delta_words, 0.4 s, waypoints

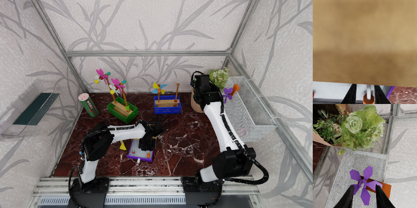R 318 517 528, 67 40 62, 32 -91 25, 34. L -57 851 333, 0 100 -5, 100 0 -5, 24. Camera 878, 0 76 65, 100 0 0

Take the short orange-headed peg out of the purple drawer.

R left 12 up 2 away 6 cw 1 open 1 L right 1 up 1 away 2 tipaway 0 close 1
